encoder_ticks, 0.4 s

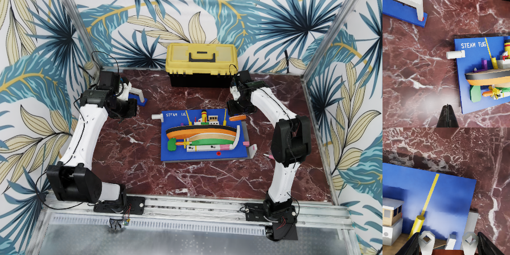R joints 18 112 93 -55 0 1, 415 -169 103, 24 9 -97, 28 -96 -2, 62. L joints -2 76 77 -64 13 -7, 312 259 223, 42 -23 -88, -2 -97 24, 0. Camera -179 10 979, 50 2 -87, 5 -100 1
2250,3318,3107,1420,2052,2062,62,2028,2913,2928,1319,2193,1967,0

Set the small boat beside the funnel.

2443,3442,3340,1292,2138,2352,21,2028,2913,2928,1319,2193,1967,0
